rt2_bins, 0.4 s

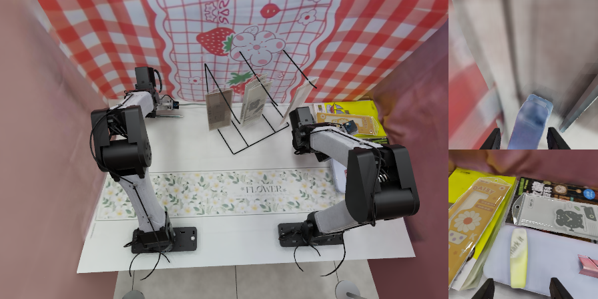R 276 -346 88, 15 -83 -54, -98 -20 3, 51. L 491 335 43, 46 38 -80, -88 7 -47, 43. Camera -30 55 799, 39 -3 -92, -4 -100 1

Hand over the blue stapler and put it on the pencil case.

0 128 128 128 127 128 128 117 128 128 128 128 128 128 142
